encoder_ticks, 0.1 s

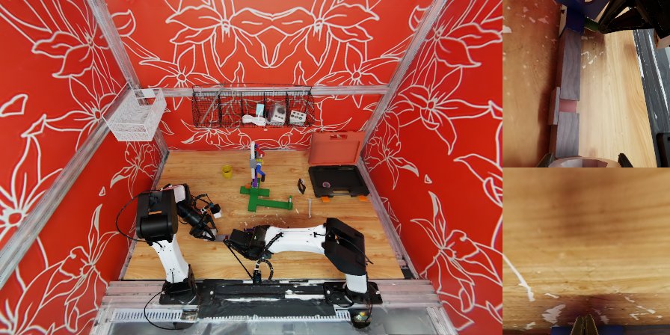R joints 74 113 77 -49 13 -106, 147 44 23, 25 1 -97, 4 100 2, 0. L joints 10 109 61 -79 39 102, 205 227 54, -37 -70 -61, -87 2 49, 48. Camera -138 59 881, 65 1 -76, 0 -100 -1
2889,3334,2923,1489,2200,847,0,2157,3292,2739,1151,2494,3208,48

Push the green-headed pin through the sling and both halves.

2891,3341,2919,1497,2204,845,0,2157,3292,2739,1151,2494,3208,4
